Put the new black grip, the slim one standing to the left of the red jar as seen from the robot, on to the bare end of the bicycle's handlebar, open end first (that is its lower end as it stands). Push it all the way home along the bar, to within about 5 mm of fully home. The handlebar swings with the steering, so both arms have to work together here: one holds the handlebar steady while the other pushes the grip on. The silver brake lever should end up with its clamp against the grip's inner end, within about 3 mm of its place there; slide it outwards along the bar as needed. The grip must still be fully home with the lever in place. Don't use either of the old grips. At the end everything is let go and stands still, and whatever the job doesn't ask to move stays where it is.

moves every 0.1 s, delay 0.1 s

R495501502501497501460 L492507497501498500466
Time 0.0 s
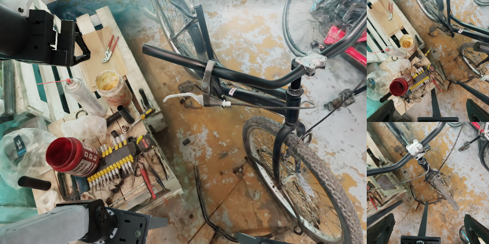C566 R577572292506589544599501485093 L442572315508589544599499484093

R490502504503494501460 L483514493502496501466
R484504507504490502472 L474522489503493501482
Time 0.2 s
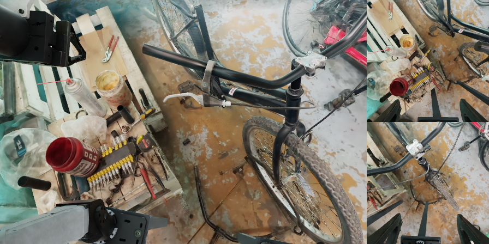C566 R577573292505590544599501485054 L440575314507590543599499486060

R479502509507487503492 L470521489506493501500
R475499511509484504495 L469520491508493501500
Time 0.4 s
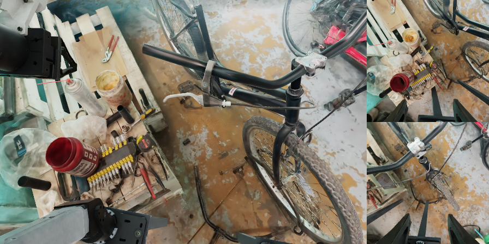C566 R575574293502590545599503489047 L435580311503590543600500492060

R479496510508487503500 L479511497508497501500
R479496510508487503500 L480511499508498501500
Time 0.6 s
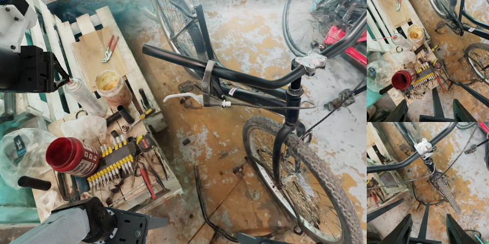C566 R572575294498588547600504495046 L430584309501590544600500498060

R477497511508486503500 L478514499508497501500
R474500511509485504500 L471521493508495501500
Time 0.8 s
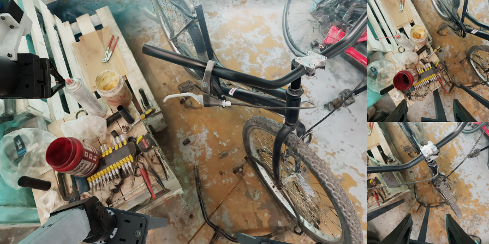C566 R570575295495587549600505500046 L426587308499589546600501500060

R479497509508487503500 L479513496507497502500
R479496510508487504500 L480512498508498502500
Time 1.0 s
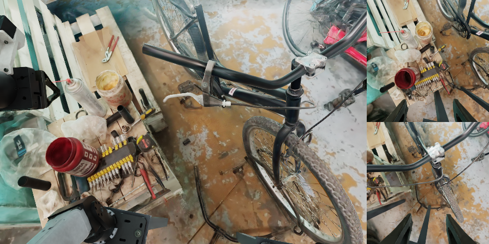C566 R568576296492586550600507505046 L423591306497588547600501505060

R477496511509486504500 L477513499509498502500
R473499511509484504500 L471521494508495502500
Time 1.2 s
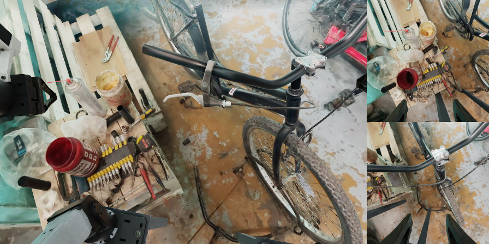C566 R565577298487585552599508511046 L418594304495587549600501508060

R478498508508487504500 L479513497507497502500
R478495509509487504500 L480511499508499503500
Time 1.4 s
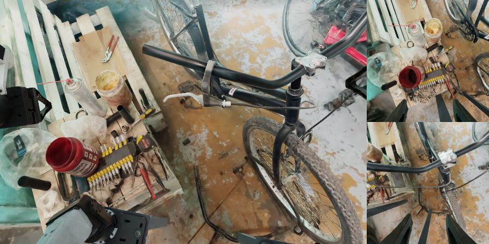C566 R562578299483583552598510518046 L413599302492587549599501514060

R477495510509486504500 L476513499508498503500
R473496510509484504500 L469520494508495503500
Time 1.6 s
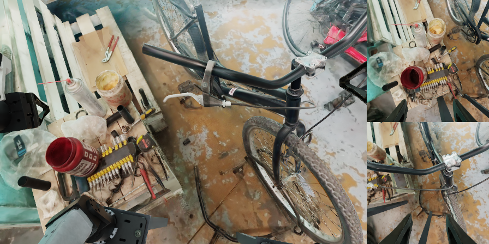C566 R560578300479582554597510522046 L410601301490585551599502516060

R478496508508487504500 L478513498507498503500
R478496508508487504500 L478512499508498503500
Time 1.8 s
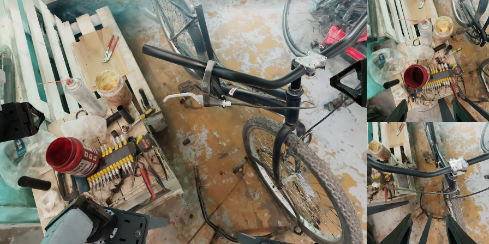C566 R557579301475580554595511528046 L405606298488585551598501521060

R477496509509486504500 L475512499508498504500
R473497509509484504500 L469520494508495503500
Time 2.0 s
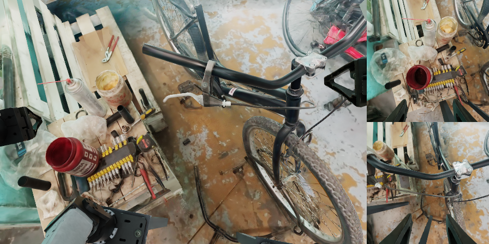C566 R555579302471579555594511533046 L402608298486584553597502523060

R478496507508487504500 L477514498506498503500
R477496508508486504500 L476515499507498503500
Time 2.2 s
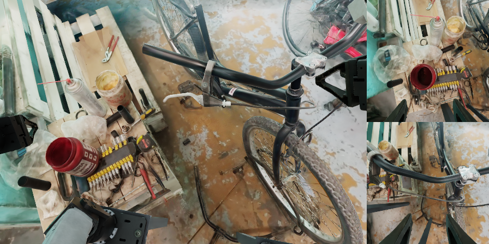C566 R552580303467577555591512539046 L397612295483583553596502529060

R476496509509486505500 L473515499508498504500
R472498509509483505500 L468522494508495503500
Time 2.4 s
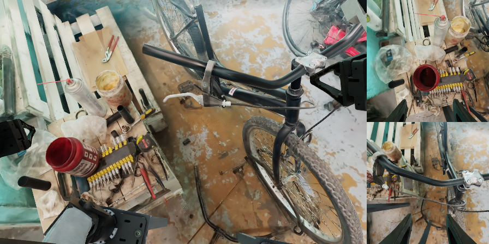C566 R551580304465576555590512542046 L395614295482582554596502529060

R478498507507487505500 L476515498506497503500
R478497508507486505500 L474512501507498505500
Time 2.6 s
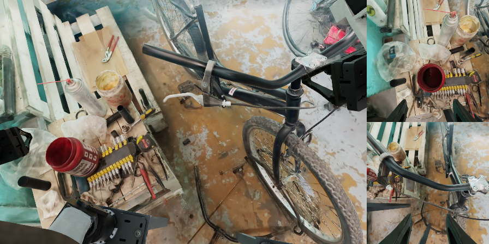C566 R547581305459573555586512549046 L389620292479581554594501535060

R477499509507486505500 L469510501509498507500
R473501510508484505500 L462517496509495507500
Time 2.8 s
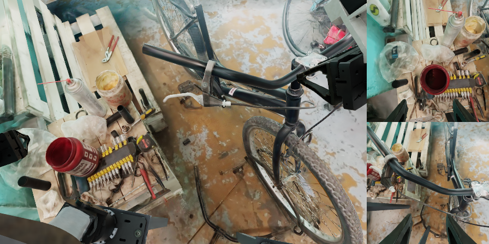C566 R546581306457572555585511552046 L387621292477580555593502536060

R477501507506486505500 L471512498507497506500
R477499508507486505500 L470509500508497507500
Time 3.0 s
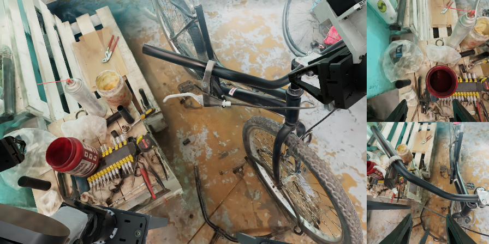C566 R542582308451569553580511559046 L381627289473579556591502542060

R476498508508486505500 L466508500509497509500
R473500508508484505500 L460515495509495508500
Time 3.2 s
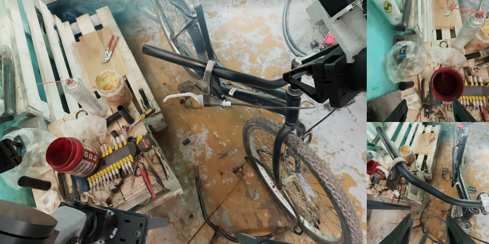C566 R540582309448567552577511563046 L376628289469576557590503544060

R477499506506487505500 L469512497507496507500
R478499507506486505500 L468509498507497508500
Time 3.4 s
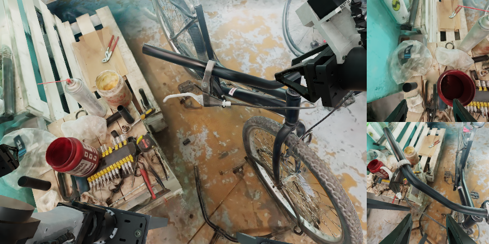C566 R537583310444566551573510567046 L371633287466575557588503548060

R476499507507485505500 L465509498508496510500
R473500507507483506500 L461516494508494509500
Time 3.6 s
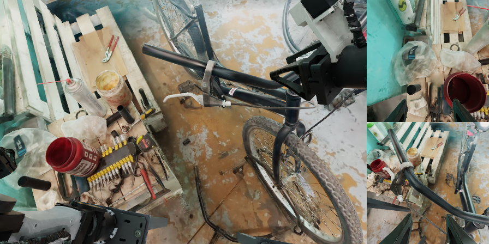C566 R535583311441564549570509571046 L366634286462572558587505550060

R477500505506486505500 L470512496507495507500
R477499505507486505500 L472512497507496507500
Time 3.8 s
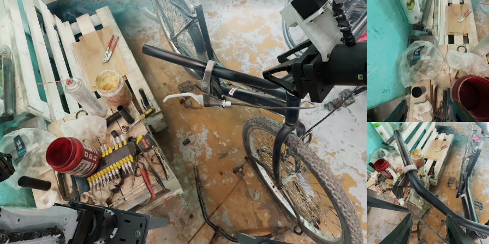C566 R533584312438562547566509575046 L363639285460572557585505553060

R476499505507485506500 L472515497507495507500
R473500506507484506500 L471526493507494506500
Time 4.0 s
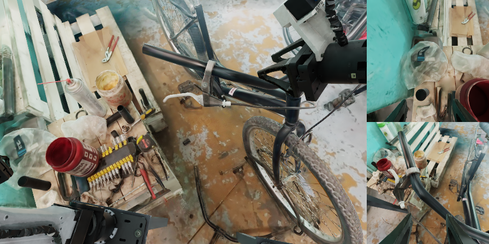C566 R530584314434560545561507579046 L358642284456569557583507555060

R478500504506487506500 L479518495506495505500
R478499504506487506500 L483518497506496505500
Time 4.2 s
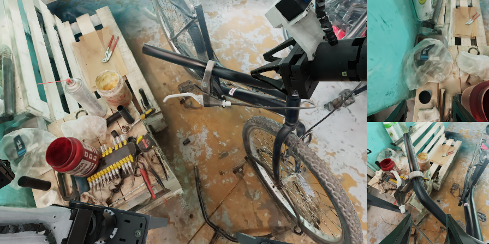C566 R527586315430558542556507583046 L355649282455569556581505559060

R477498504507486506500 L485520499506497505500
R475499505507484506500 L487530498505496503500
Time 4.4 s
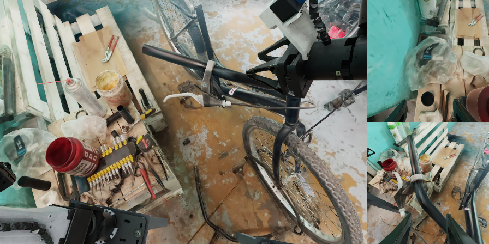C566 R525586316428556540552506585046 L353652281452567557580507560060

R478498504506486505500 L491527497505497502500
R482495502506488505500 L494518498504498502500
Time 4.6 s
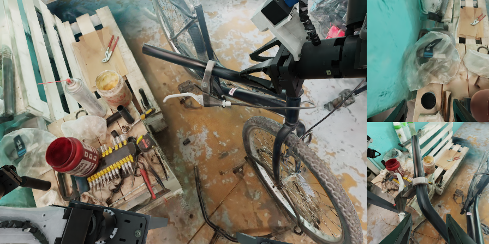C566 R522589317425555536547506588046 L353659281453568556579504561060

R484490502506490505500 L495512499504498502500
R485489502506491505500 L498512500503499500500
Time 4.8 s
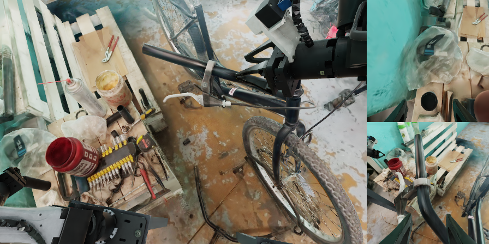C566 R521589317423554535544505590046 L352662280451567556578505562060

R486489502505492505500 L500513500503499498500
R488490502505493504500 L501511500503499498500
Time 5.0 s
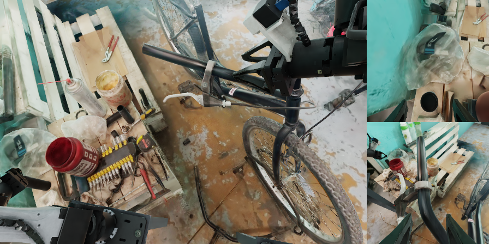C566 R520589317422553534542504591046 L352664280452568556578504563060

R489490501504493504500 L499508500503499499500
R489490501504493504500 L498507500
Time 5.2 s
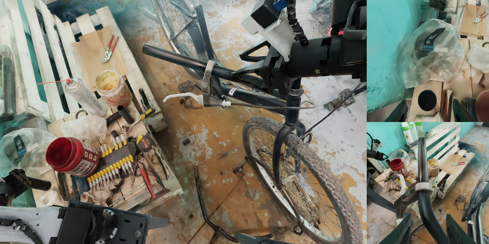C566 R519589318421552533540503591046 L353666280453569556577502563060

R489491501504494504500 L498506500503500499500
R489491500503494504500 L498506500
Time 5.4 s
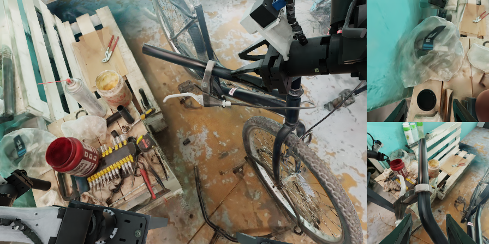C566 R519589318421552533539502592046 L353667279453569555577502563060

R490492500503494504500 L498506500503500499500
R491492500502495504500 L499504501
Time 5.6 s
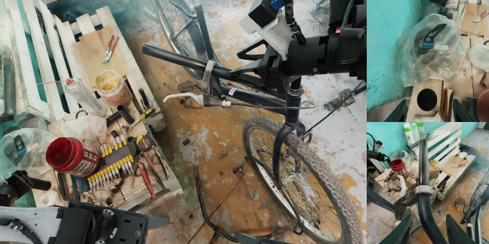C566 R518589318420551532538502592046 L353669279453569555577501564060

R492492500502495503500 L499502501
R492491500502496503500 L498499502
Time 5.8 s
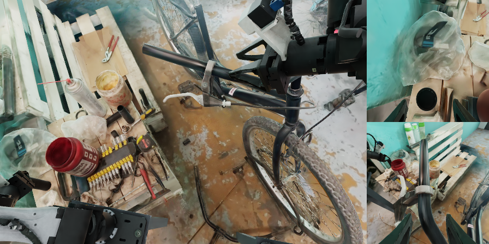C566 R518589318420551532538502593046 L353670279454570555577500564060

R492490499502496503500 L498499502
R494493498501497503500 L498499502
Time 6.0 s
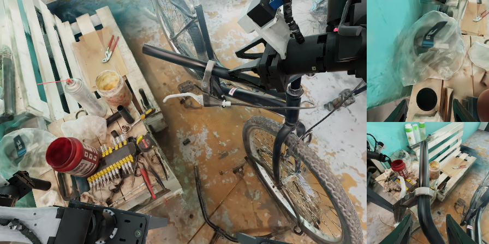C566 R517588318419550531536501593046 L353670279454569555577501564060

R496496498501498502500 L499499502
R498499499 L499499502
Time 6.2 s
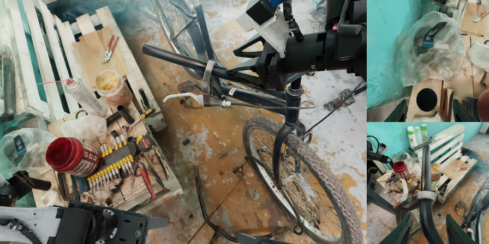C566 R516587318418549530535501594046 L353670279454569556577500564060

hold
hold
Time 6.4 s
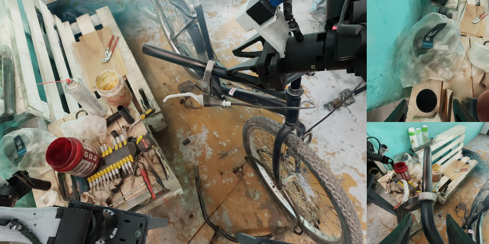C566 R516587318418548530535501594046 L353669279454568557577500564060

hold
hold
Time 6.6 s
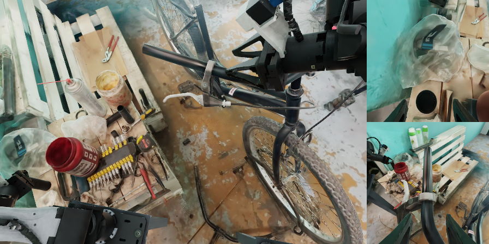C566 R516586318418548530534501594046 L353669280454568557577499563060

hold
R499502500 L498502499499498500500
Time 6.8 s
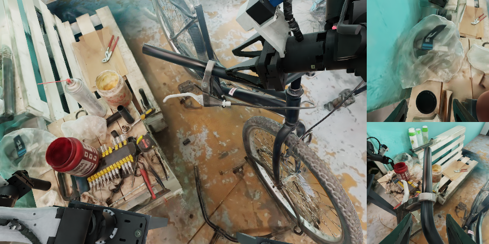C566 R516586318418548530534500594046 L353669280454568557577499563060

R498503500 L495503499499496501500
R498504500 L492503498499494501500
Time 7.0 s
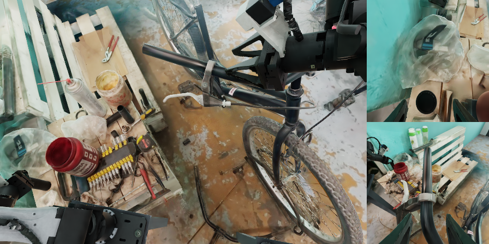C566 R515586318417548530534500594046 L353669280453567557577499564060

R499505500 L492502498499495501500
R498507500 L492503499499496501500
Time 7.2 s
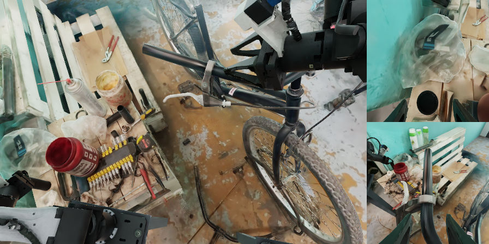C566 R515586318417548530534499594046 L352670279452567556575498566060

R497508500 L493506499498497502500
R497509500497501500500 L496507500498498501500
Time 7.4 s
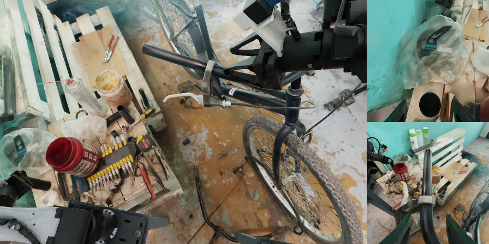C566 R514586318417547530533499594046 L351670279451567556574498567060

R498509500497502500500 L498508500
R499510501497502499500 L498507501
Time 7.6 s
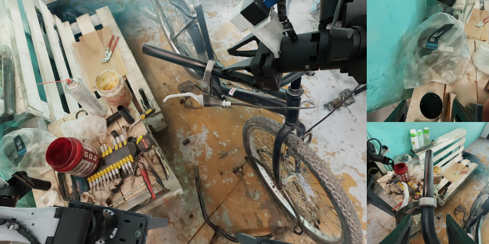C566 R514586318417547530533499594046 L351672279451567555574498568060

R499510500497502499500 L497506501
R499510501497502499500 L499508501
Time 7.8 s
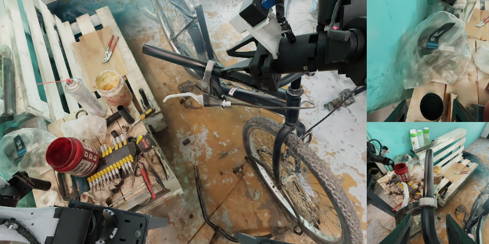C566 R513587318417547529533499595046 L350673279451567555574498568060

R499511502497502499500 L498508501
R500512501497502499500 L499507501
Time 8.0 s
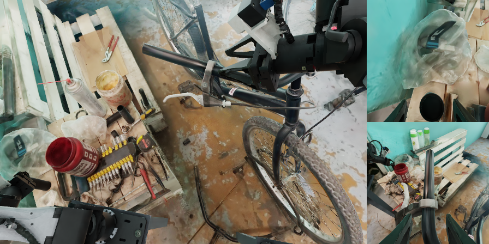C566 R512587318416547529532499595046 L350674279451567555574498568060

R500512502497502499500 L499508500
R500513501497503498500 L498507500
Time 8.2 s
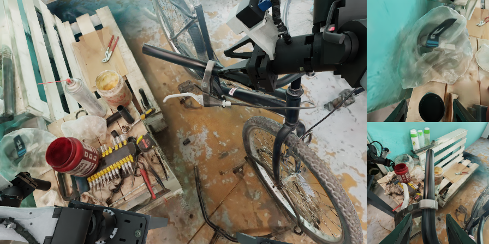C566 R512588318416546529532499595046 L350676279451567555574498568060

R500512502498503498500 L498507500
R500512502498503498500 L499508500
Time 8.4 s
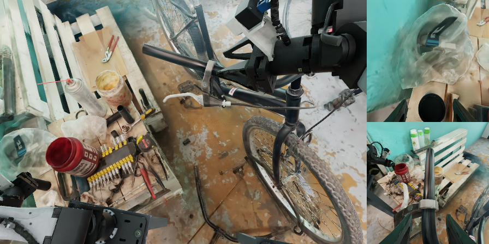C566 R512589318416546529532500595046 L350677279451567555574498568060

R501511502498503498500 L499508500
R501511503498503498500 L499508500
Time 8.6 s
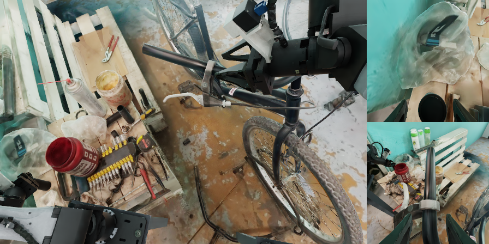C566 R511589318416546529532500595046 L350678279451567555574498568060

R501512502498503498500 L499508500
R501513502498503498500 L498508500
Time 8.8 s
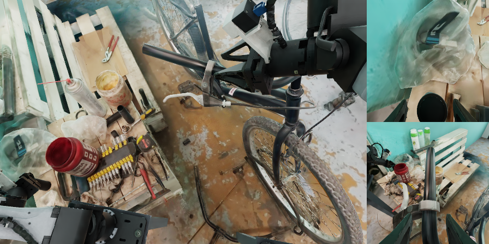C566 R511590319416546529532499595046 L350679279451567555574498568060

R501513502497503498500 L499507500
R501512503498503498500 L500508500
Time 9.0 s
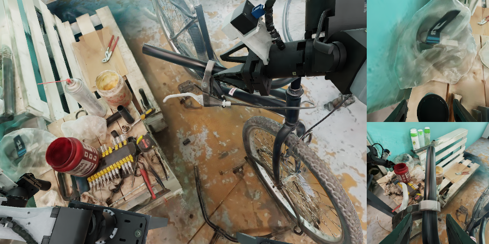C566 R510591319416546529532499595046 L350681279451567555574498568060

R501513503498503498500 L500508500
R502513503497503498500 L499508500
